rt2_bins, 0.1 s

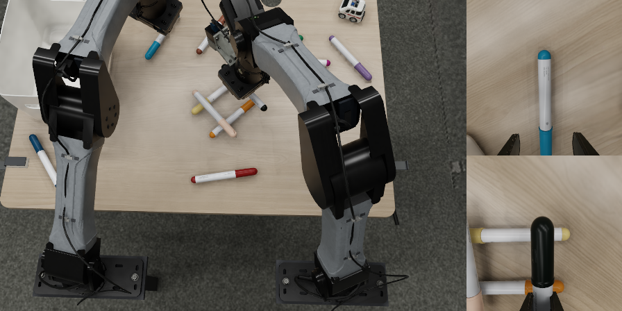R 381 -53 64, 15 12 -98, 67 -74 1, 14. L 524 127 65, 23 -1 -97, -46 -88 -10, 44. Camera -26 -45 855, 31 1 -95, 3 -100 0

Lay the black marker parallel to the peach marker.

0 128 130 123 128 128 128 230 129 129 121 128 129 129 129
